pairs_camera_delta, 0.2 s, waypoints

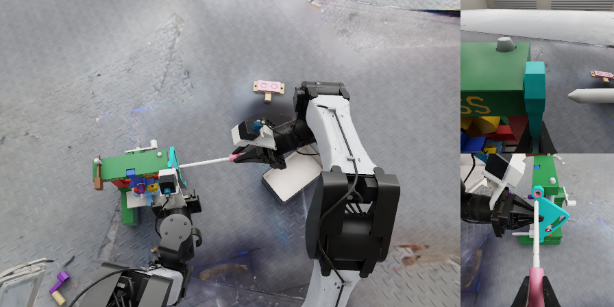R 19 6 687, -84 33 42, -17 -91 37, 14. L -129 51 740, -16 -82 55, 99 -15 6, 8. Camera 875, 0 -36 -93

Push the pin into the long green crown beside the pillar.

R: position x=-5 y=-3 z=-3 rotation rx=+1.5 ry=+0.0 rz=+0.3 grip=-14 | L: position x=+0 y=+0 z=+1 rotation rx=+0.0 ry=-0.8 rz=-0.3 grip=-8
